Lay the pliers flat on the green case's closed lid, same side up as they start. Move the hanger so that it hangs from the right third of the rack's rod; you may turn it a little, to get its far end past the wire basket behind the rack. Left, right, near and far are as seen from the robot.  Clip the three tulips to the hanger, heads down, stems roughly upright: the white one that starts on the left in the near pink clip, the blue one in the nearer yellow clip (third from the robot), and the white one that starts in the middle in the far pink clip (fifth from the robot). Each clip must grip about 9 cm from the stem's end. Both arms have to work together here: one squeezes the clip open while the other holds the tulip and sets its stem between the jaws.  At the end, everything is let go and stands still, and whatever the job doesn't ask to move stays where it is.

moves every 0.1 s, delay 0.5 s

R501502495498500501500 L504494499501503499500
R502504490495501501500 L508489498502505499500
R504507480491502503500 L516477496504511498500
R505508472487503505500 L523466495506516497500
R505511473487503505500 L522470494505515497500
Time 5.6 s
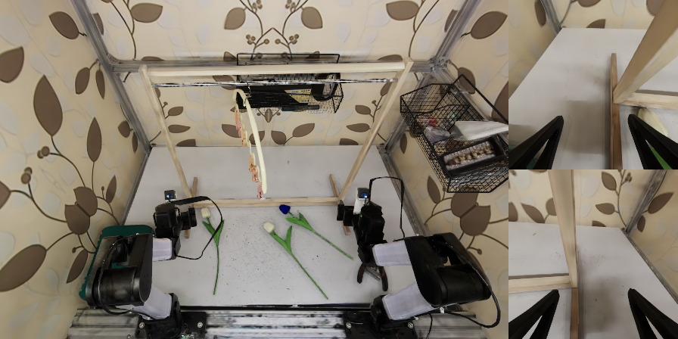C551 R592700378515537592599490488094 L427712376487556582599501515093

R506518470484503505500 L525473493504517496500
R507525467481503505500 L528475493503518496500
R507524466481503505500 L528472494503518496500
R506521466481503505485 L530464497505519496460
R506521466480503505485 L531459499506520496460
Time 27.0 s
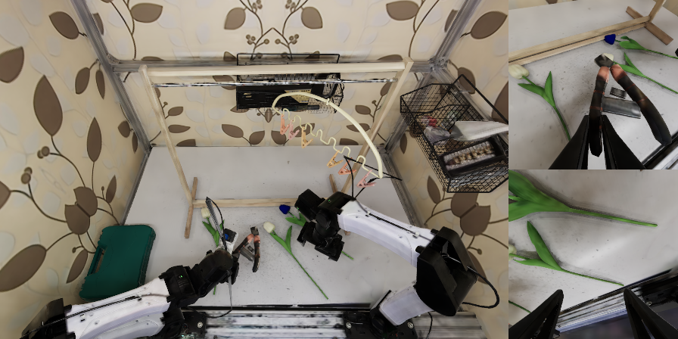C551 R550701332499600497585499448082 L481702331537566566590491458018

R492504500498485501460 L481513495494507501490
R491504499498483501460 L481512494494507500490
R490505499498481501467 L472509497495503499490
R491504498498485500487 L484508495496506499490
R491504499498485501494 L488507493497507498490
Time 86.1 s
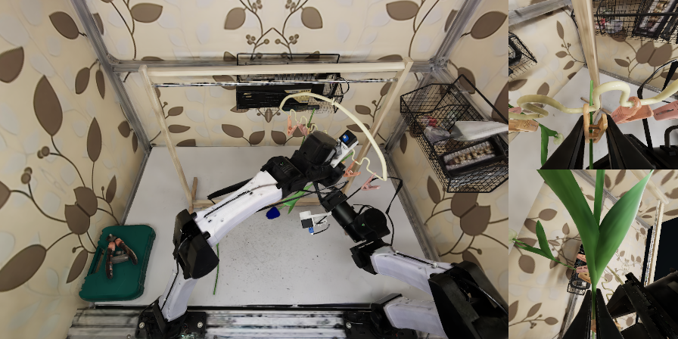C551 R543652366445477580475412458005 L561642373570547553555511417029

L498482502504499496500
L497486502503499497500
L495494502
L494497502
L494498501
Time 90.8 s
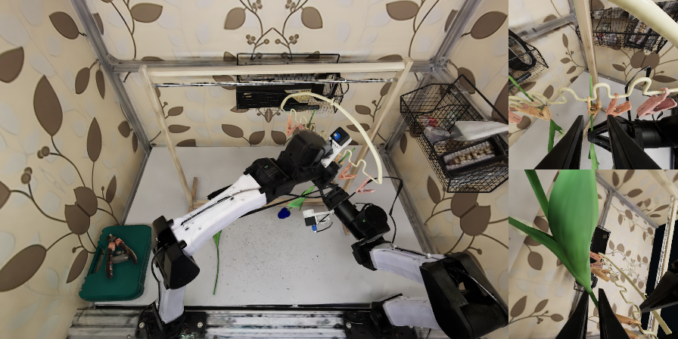C551 R548657371447482583472412463014 L554633367573542554555511417035

R516486510507500502508
R513484508507500502506 L502504501
R511486502507500502508 L502504501
R510487497506500501506 L502504501
R513490490505501502500 L502503501
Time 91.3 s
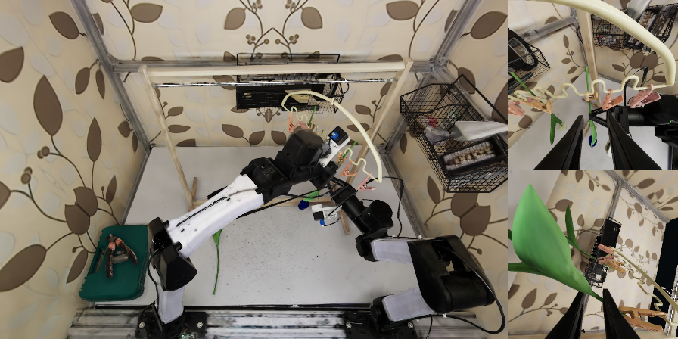C551 R557662378450484585471410466026 L552631366573541554555511417035

R515495483504501502500 L502503501
R519496476501504505500 L501503501
R522494474499507507500 L501503501
R523494474495510511500 L501502501
R525500477489514514500
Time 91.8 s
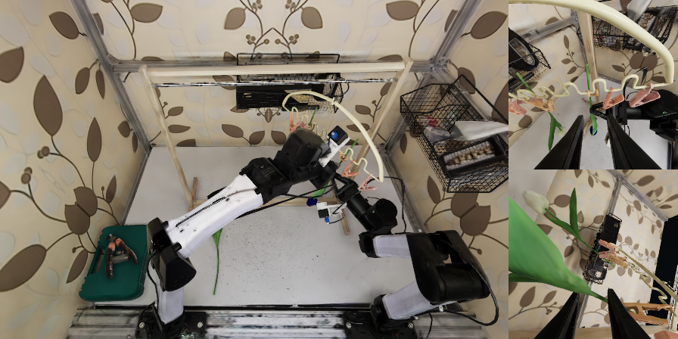C551 R561662379450482585472411464038 L552631366573541554555510417035

R523508481484517515500
R521514484481519516500
R515520487478519517500
R511526489475520517500
R508529491473521517500
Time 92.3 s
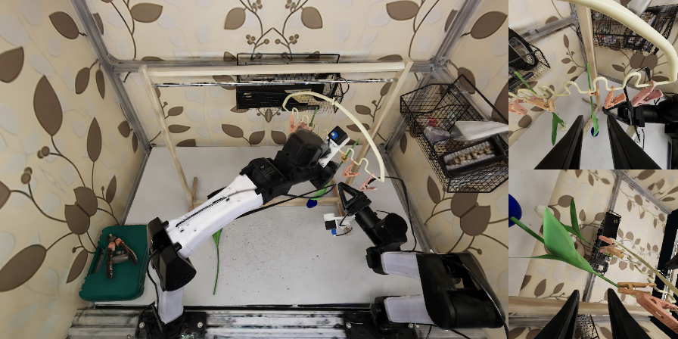C551 R566663369455483588475408470038 L552631366573542554555510417035

R507531492472523516500
R504527494473524515500
R502519494476525515500
R499514493478527515500
R497511493480528515500
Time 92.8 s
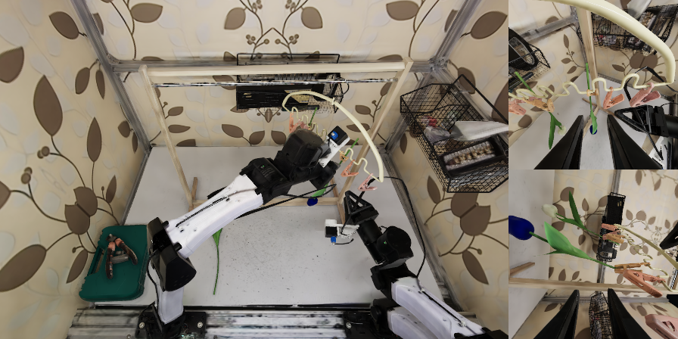C551 R568663360471492595490401489038 L552631366573542554555510417035

R494511493481528515493
R491510493482528516493
R487510492483528516495
R482510492484527517500
R479511491485526517500
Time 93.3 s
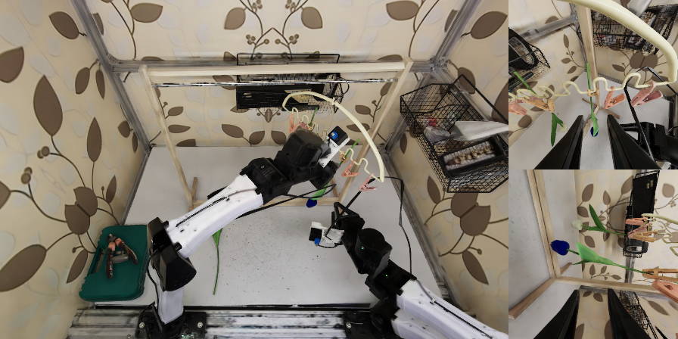C551 R560672355485521597506403522038 L552632366573542554555510417035

R477512491486525517500
R487508493490521513500
R485509493491519512500
R481509493490518513500
R478508495491515511500
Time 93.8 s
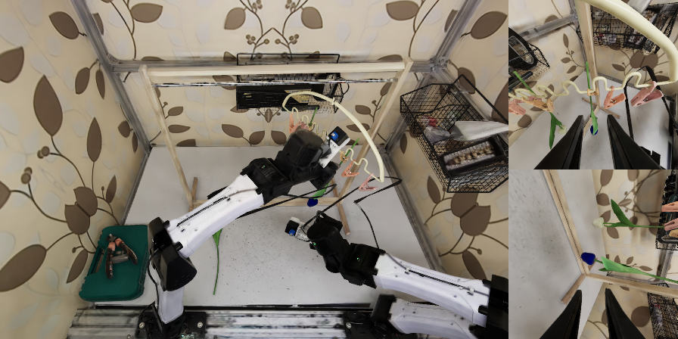C551 R548679352503548588526415546031 L553632366573542554555510417035

R473511494489515512500
R471513493488515512500
R471513493489513512500
R469515492488513512500
R468516492487513512500
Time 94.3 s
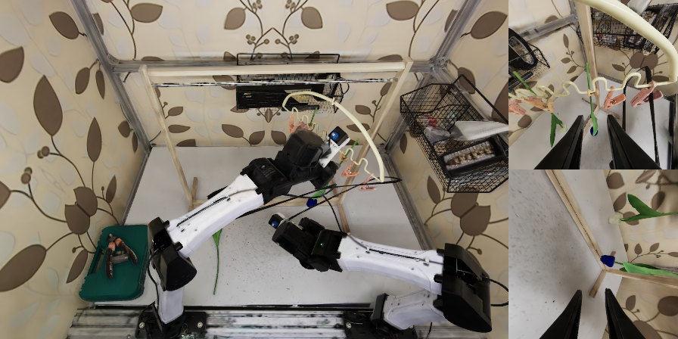C551 R537685349512563577547428551031 L553632366573542554555510417035

R468514493488512511500
R466516493487512511500
R466517492486513511500
R467515493487512510500
R465517492486512510500
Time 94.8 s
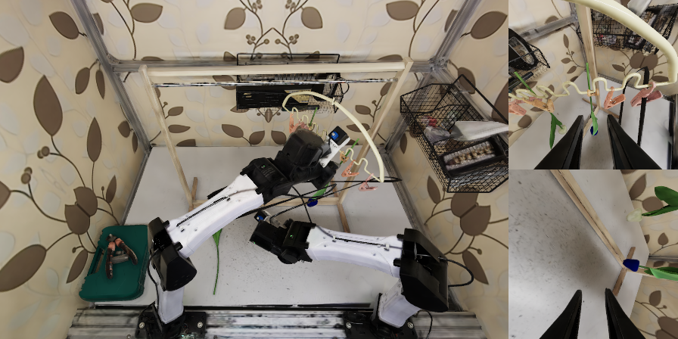C551 R525691347514575565563443553031 L553632366573542554555510417035

R464518491486512510500
R468516493487511509500
R467517492486512509500
R465517492485513510500
R468515494487511509500
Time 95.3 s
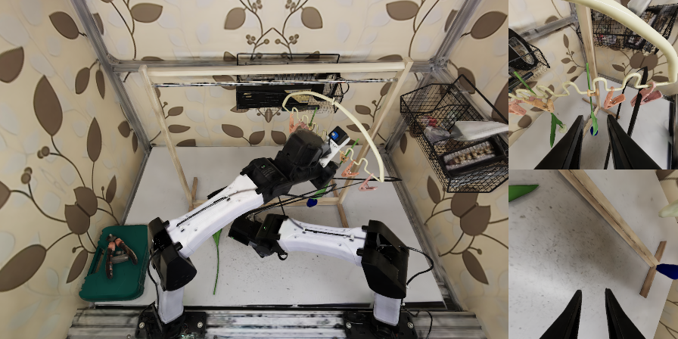C551 R511697346510586550577461551031 L553632366573542554555510417035

R467517494485512509500 L502498498501500499500
R466517494484513510500 L503497496
R471514496486511508500 L503497496501500498500
R471515496485512509500 L508494490503500496500
R468515496483513509500 L511490485504500494500
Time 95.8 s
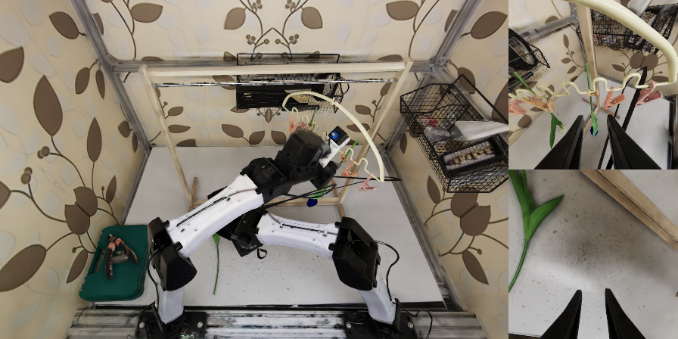C551 R496704344504594535587480545031 L553632366573542554555510417035

R474512498487511508500 L509492486503500495500
R476513499486512508500 L509486483504499493525
R478513500485513507500 L508479483505498490525
R477510503487512507500 L511476479506497488513
R484510503489509505500 L511471475506498487500
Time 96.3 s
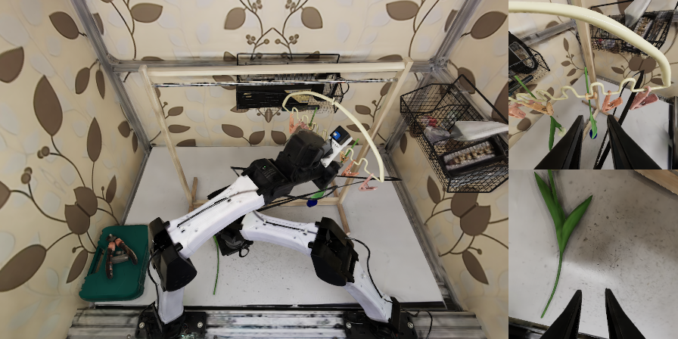C551 R482709341494598519593499536031 L555630365574539554555511417035

R497509500492506501500 L510466475507497486500
R502506501495504500500 L508464477507497485500
R503505503497503499500 L501470485505496488500
R503504505498503499500 L499473487505497489500
R504505506499502499500 L498476489504496490500
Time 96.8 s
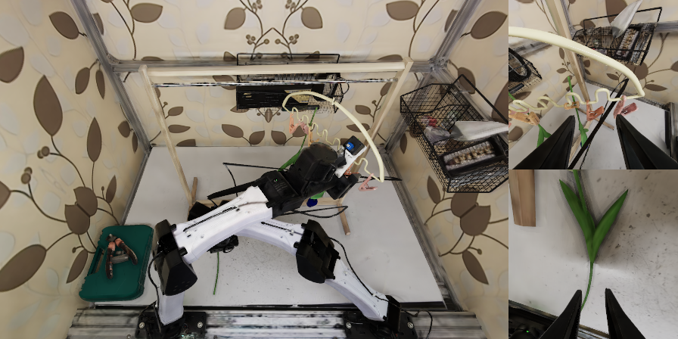C551 R470712341483598505596516523031 L563629358578531555554511417059

R503504506 L499478487504497491500
R503505506 L499481487503498492500
R502504504 L498484489503498494500
R501503501 L497488493502498495500
L498490493502498496500
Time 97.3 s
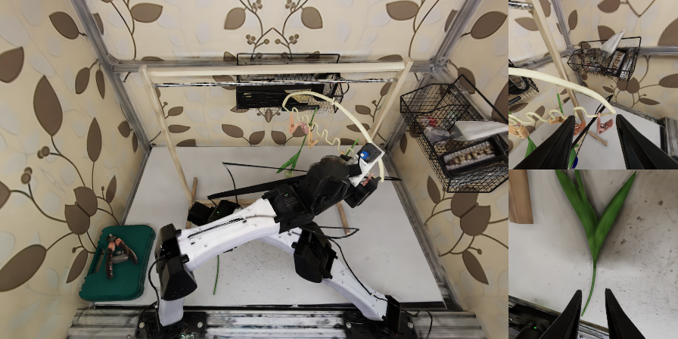C551 R469713339482598501596518519031 L569621351580517557556510418059

L499491492502499496500
L500492491502499497500
L499495493
L499497495501499498500
L499498496
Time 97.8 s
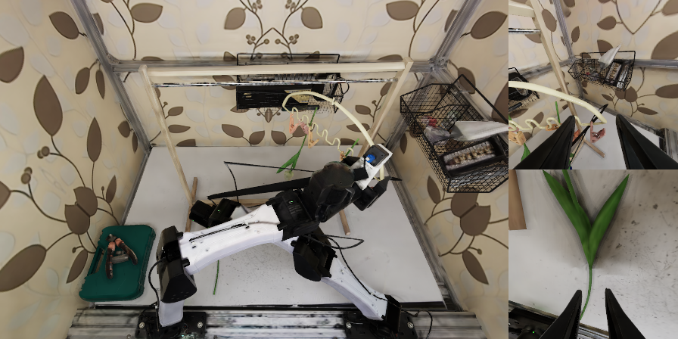C551 R470715341483599500597517518031 L571616347581508558558509419059

L499499497
L499501497
L499502497
L498503498
L499503498
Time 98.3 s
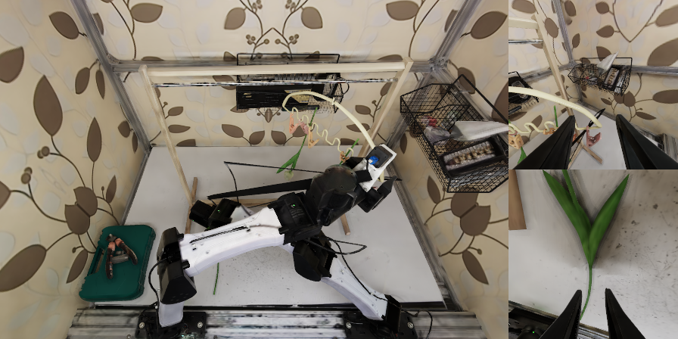C551 R470715341483599500597517518031 L572613345581503559558508419059

L499503498
L499503498
L498503498
L498502499
L498499499
L497496499
L497496499
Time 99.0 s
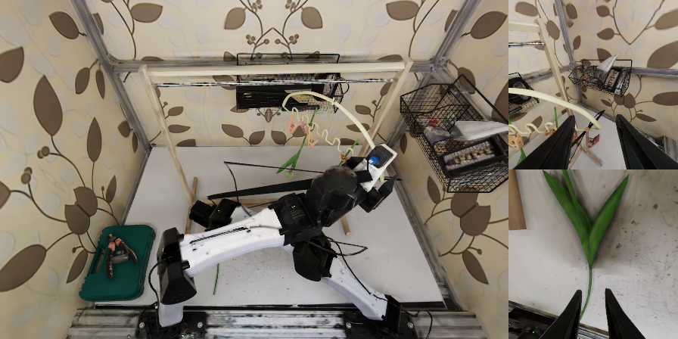C551 R470715341483599500597517518031 L573612345581502559559507420059

L497496499
L497496499
L497495499
L498496499
L499498500
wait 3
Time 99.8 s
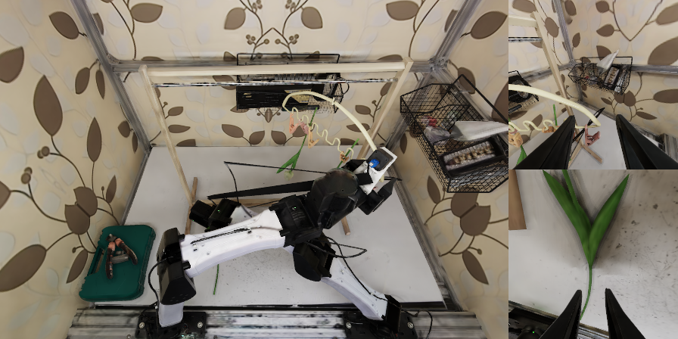C551 R470715341483599500597517518031 L573614345580504559559508420059

R499502500500501500486
R498505499500501501486
R497507499500502501492
R496509500
R494506501500502503500
R494506501500502503500
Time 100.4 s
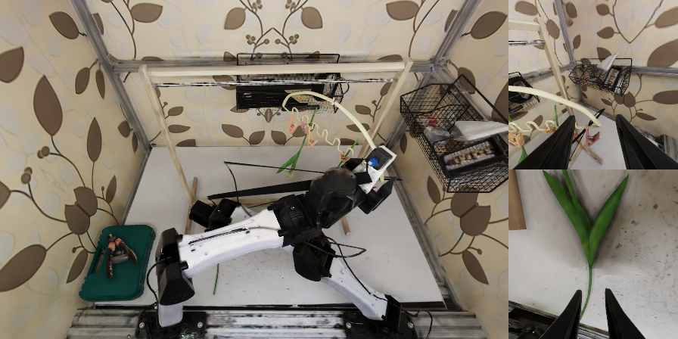C551 R470715341483599500597517518028 L572613344580503559559508420059

R494509500500502503500
R493507500500502504500
R492506500500501504500
R492504500500501504500
R491502500500501504500
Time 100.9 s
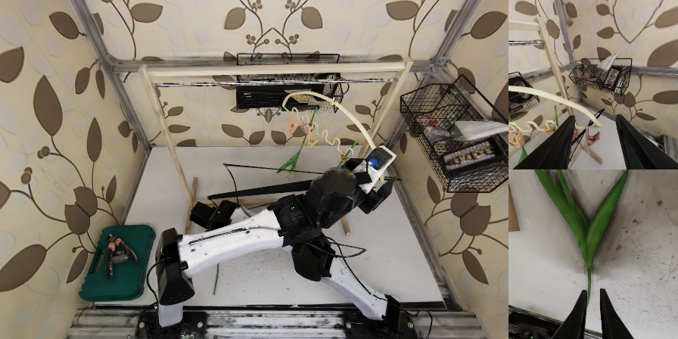C551 R470717341483599500597517516017 L572613344580503559559508420059

R492504499500500503500
R493506498
R494508497
R495510497
R496512496
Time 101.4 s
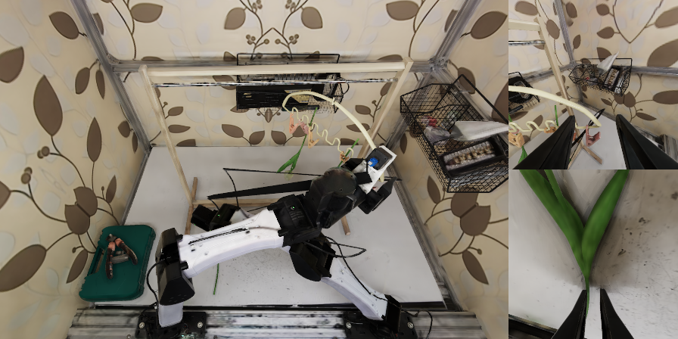C551 R470721341482598500597518514017 L572613344580503559559508420059

R495513496
R496514496
R500500500500500500500
hold
R500499500
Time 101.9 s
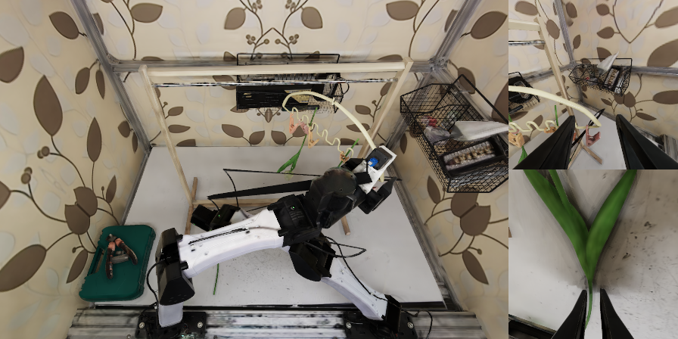C551 R468722341480598501597519514017 L572613344580503559559508420059

hold
R499500500
hold
R498500499
R497500499
R496500499
R496501500
R497503499500500500489
R498506498500500499489
R499507498
R499508498
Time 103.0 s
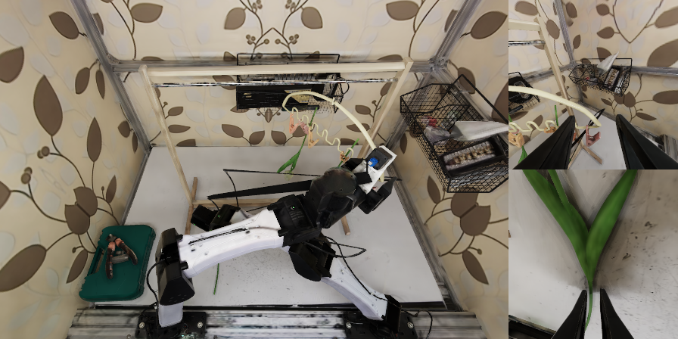C551 R468721341480598501597520514017 L572613344580503559559508420059

R499504497
R500500496
R502492494
R503484493501498498500
R504478492505495495500
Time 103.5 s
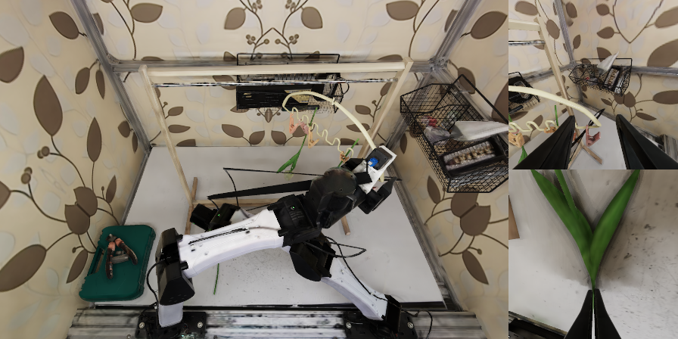C551 R468720342479598502597520514002 L572613344580503559559508420059

R503473492509492493500
R506476491513488489500
R512484491515485484500
R519492492516484480500
R525498495517484477500
R530499497517484476500
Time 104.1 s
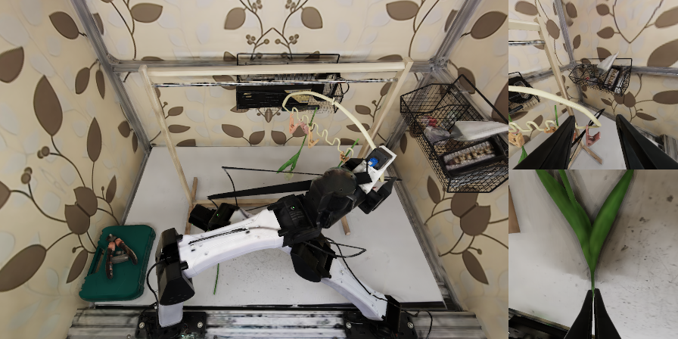C551 R468717340482598503597518515002 L572613344580503559559508420059

R531496500518484476500
R533492502519483477500
R535486502520483478500
R536475503521483481500
R531463505522483486500
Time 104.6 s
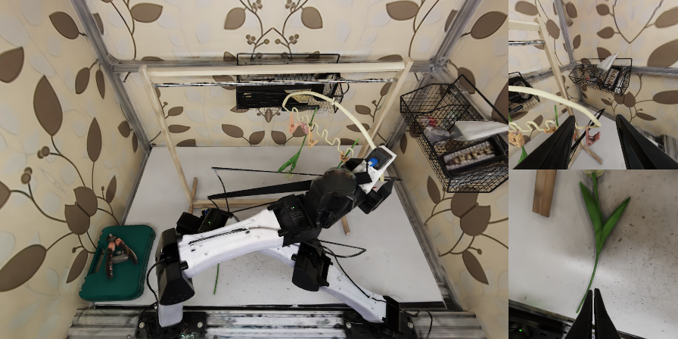C551 R469707336492598518594501534002 L572613344580503559559508420059

R530459508523483488500
R530462509523483488500
R533466509523483487500
R534468509523483487500
R536467510524483488500
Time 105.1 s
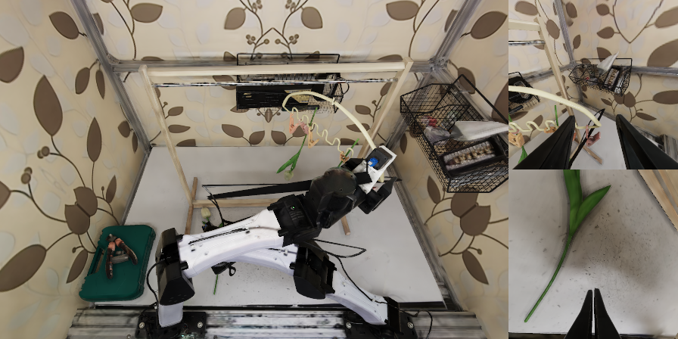C551 R482708333516592537580466549002 L572613344580503559559508420059

R536465511524483488500
R522470510519488493500
R521471510518488493500
R525472510519487492500
R525477507516489492500
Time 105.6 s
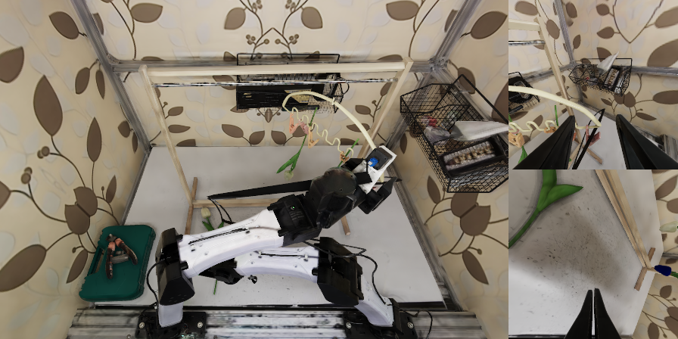C551 R497698333522577560560441554002 L572613344580503559559508420059

R525472507517488493500
R526470508519487493500
R524476507516489493500
R525473508518488492500
R525472509519487492500
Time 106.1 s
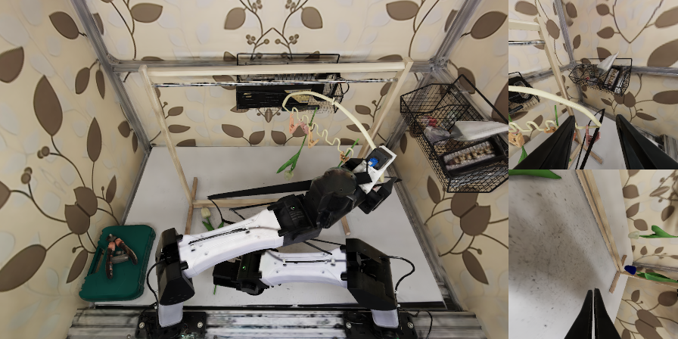C551 R510691335520562576542424550002 L572613344580503559559508420059

R522478507516490493500
R521474509516490494500
R520473511517490494500
R529475510518489492500 L500504500
R528471511518489493500 L499508500
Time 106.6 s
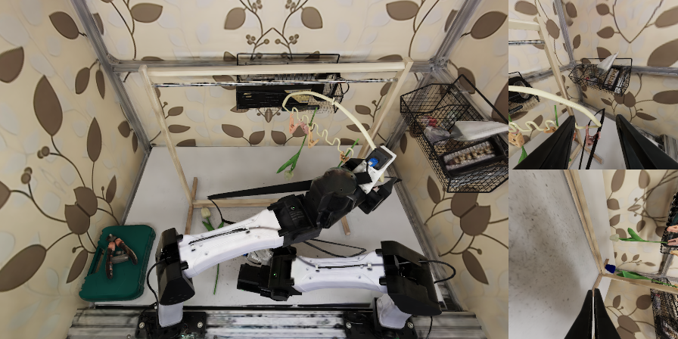C551 R521685336513547587526414543002 L572613344580503559559508420059

R525468512519489493500 L497519500501501500500
R524467512519488493500 L496528500
R526466512519487492500 L492530499501503499500
R525464511519484492500 L488516497503504496500
R524463510520481491500 L485504497504504492500
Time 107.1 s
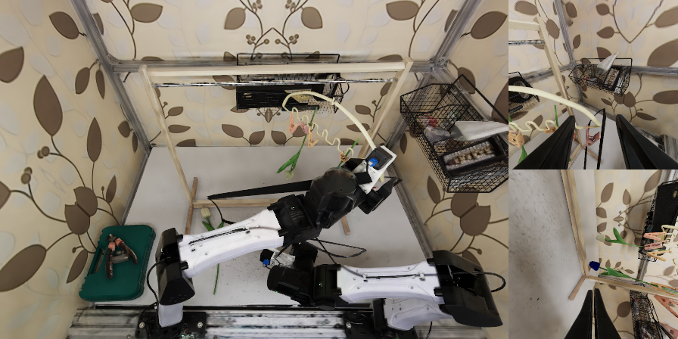C551 R533681337502533595508406532002 L572613344580503559559508420059

R523464509520479489500 L484497496505504490500
R518468507520477487500 L486492495505503490500
R512474504519476485500 L488489496504503491500
R498487499513478487500 L490482496504502492500
R491497497510477485500 L490477497504502492500
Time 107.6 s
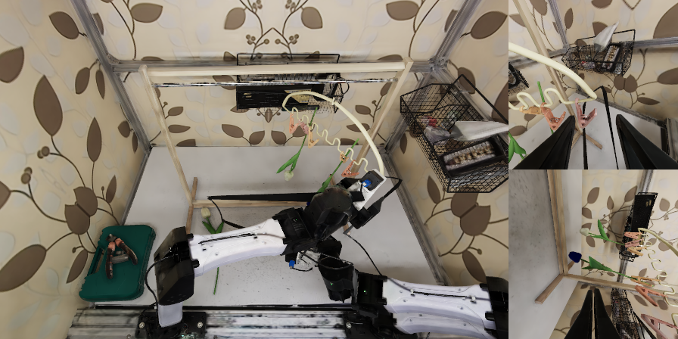C551 R548674342492515599494401514002 L573634345581512558557511418059

R490498497509477486500 L490476497503501493500
R496495498509481489500 L490478497503501494500
R494493496509481490500 L490480497503501495500
R489493494509480491500 L490481497502501495500
R491492494510481492500 L492483497502501496500
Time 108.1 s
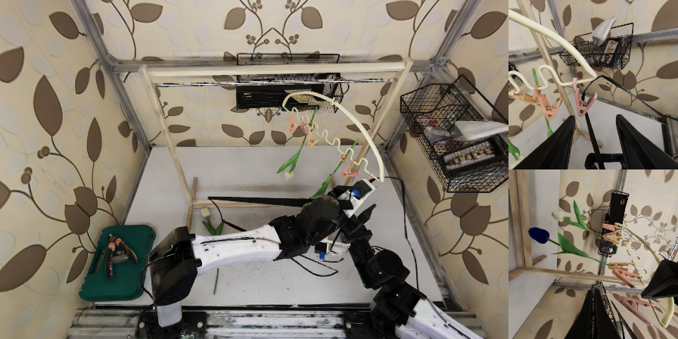C551 R561662346479495598483402492002 L571641345582509556555510417059

R493490494510484494500 L495488498501500497500
R492489494511484494500 L499497499
R492488494512485494500 L501505500
R495488495512486493500 L502507500
R494488494511488494500 L502507500
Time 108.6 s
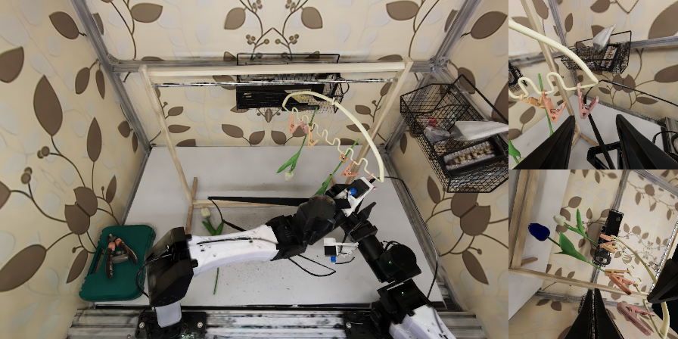C551 R565662348465493593473405483002 L570637344583505555555510417059

R493488492511490495500 L502506500
R492487491510492497500 L502506500
R494489493509494498500 L502506500
R497493495507497498500 L501506501
R498495496505498499500 L501506501
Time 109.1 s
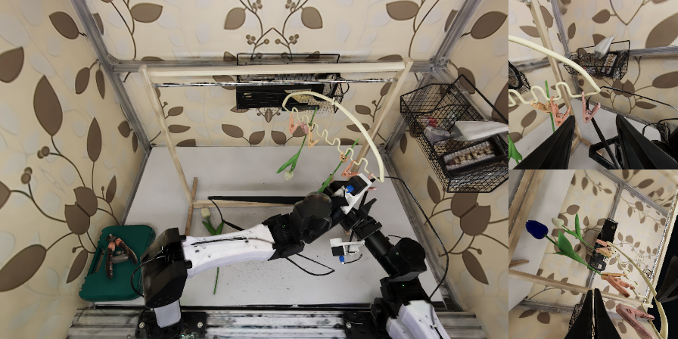C551 R566661349454492588470408475002 L568633344583501555555509417059

R499495496505499499500 L501505501
R499496497504499499500 L501505501
R500497497503500499500 L501504501
R500498498 L501503501
L502503500
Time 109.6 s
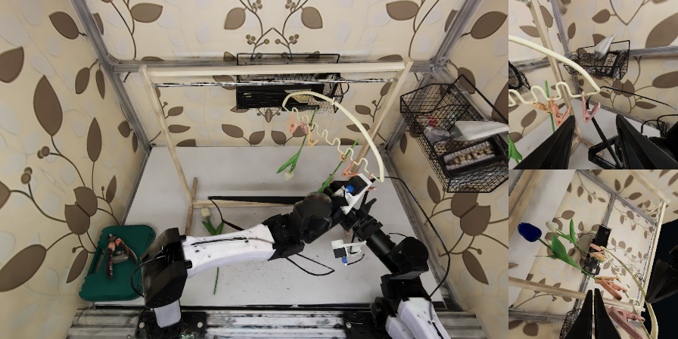C551 R564659348447488584470410468002 L568633344583501555555509417059

L502503500
L502502500
L501502501
hold
hold
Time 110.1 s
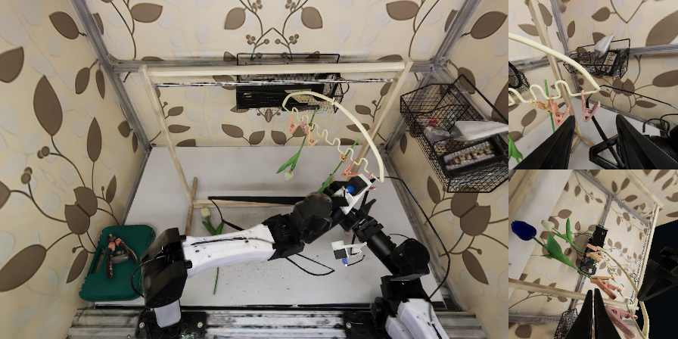C551 R564658346446485583469412464002 L568634344583502555555509417059

hold
hold
R501501501
R501501501
hold
